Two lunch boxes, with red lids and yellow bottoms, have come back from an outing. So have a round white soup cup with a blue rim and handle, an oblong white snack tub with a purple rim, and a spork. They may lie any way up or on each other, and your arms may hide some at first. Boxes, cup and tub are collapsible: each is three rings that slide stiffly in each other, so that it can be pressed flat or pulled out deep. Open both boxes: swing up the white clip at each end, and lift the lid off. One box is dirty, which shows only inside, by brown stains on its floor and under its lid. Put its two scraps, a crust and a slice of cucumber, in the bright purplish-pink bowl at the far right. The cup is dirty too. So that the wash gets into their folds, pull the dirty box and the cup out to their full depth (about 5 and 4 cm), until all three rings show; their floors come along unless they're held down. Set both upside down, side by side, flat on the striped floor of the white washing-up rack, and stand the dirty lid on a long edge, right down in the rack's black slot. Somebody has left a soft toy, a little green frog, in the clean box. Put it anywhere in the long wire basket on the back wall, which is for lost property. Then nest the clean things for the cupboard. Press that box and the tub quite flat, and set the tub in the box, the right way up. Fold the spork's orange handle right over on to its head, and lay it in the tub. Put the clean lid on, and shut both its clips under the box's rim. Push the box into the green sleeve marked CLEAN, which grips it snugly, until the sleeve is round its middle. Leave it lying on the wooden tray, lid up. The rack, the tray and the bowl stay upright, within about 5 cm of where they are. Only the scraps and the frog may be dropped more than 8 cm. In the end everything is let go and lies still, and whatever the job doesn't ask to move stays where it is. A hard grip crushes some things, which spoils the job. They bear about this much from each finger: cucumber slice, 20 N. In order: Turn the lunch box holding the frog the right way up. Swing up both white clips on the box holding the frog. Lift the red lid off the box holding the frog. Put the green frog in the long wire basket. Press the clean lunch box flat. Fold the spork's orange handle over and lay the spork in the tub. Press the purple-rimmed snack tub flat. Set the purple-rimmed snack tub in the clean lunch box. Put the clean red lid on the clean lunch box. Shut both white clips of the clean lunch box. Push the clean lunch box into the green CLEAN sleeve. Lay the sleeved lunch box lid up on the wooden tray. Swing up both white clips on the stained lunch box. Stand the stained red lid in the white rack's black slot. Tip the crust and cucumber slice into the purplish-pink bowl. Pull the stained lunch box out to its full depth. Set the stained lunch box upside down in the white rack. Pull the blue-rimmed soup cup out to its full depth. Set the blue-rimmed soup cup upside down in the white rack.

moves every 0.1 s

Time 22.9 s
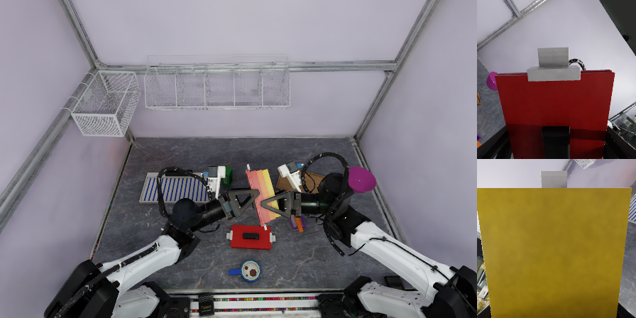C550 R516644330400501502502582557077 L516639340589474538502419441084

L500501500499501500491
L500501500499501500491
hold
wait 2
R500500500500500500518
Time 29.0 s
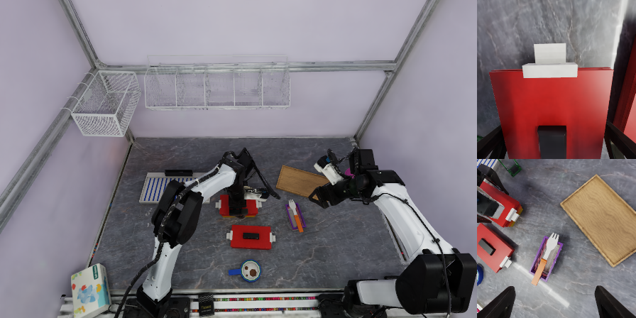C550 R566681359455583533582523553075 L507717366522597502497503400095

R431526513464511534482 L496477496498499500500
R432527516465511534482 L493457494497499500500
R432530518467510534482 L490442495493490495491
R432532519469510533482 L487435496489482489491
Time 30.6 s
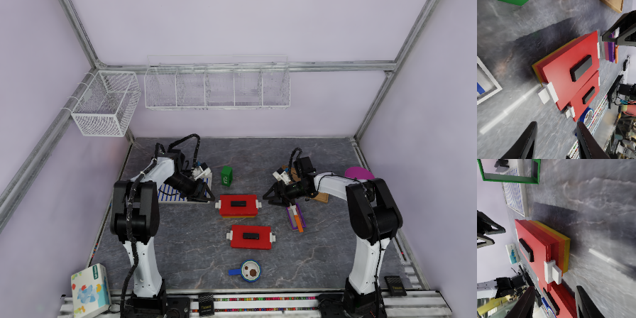C550 R527707369418557498557582503040 L478703366572569495566429475041

R498502496 L491509509488471481500
R499499498 L498509508491477484500
L512503508497487489500
L521499507500493492500
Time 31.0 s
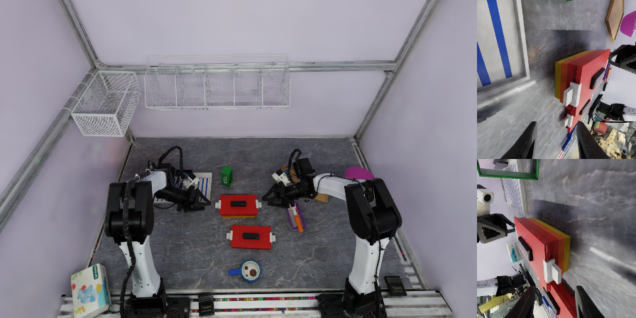C550 R527707368418557497557582503040 L475711366579562504562421501041

L519493509503497494500
L516489507503499495500
L511487506503500495500
L509487504503500495500
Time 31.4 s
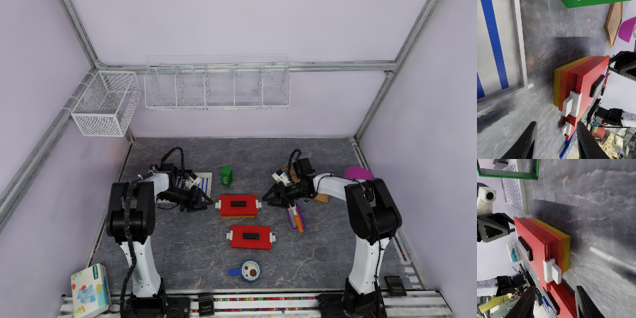C550 R527707368418557497557582503040 L477712367579561506561421503041

L508487503503500495500
L508487503503500495500
L507489501502501496500
L506490500502501498500
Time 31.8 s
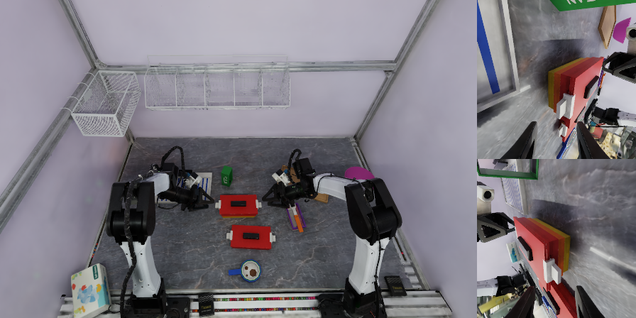C550 R527707368418557497557582503040 L479711368581558506558419502041

L503492500
L501495500
hold
hold
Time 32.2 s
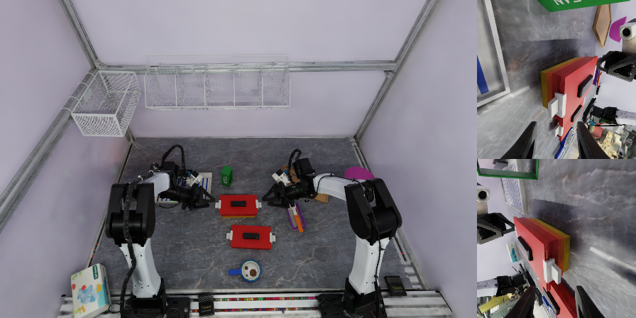C550 R527707368418557497557582503040 L479709368582557507557418500041

hold
hold
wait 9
R495502499501501500500 L505504500500501500500
R490503498501503501500 L509507500500502500500
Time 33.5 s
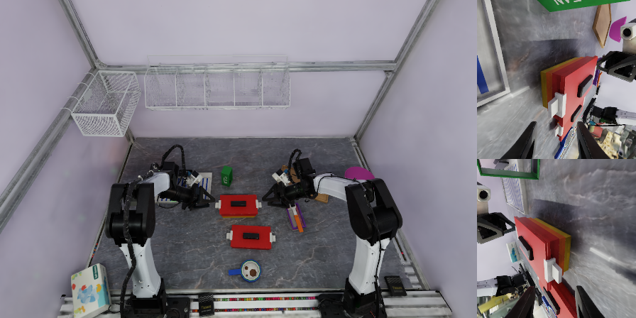C550 R526707367418557497557582503040 L480709368582557507557418500041

R490503499501503501500 L509508501
R489503501 L510509501
R490503504 L508511501
R491504503501502499500 L508512500
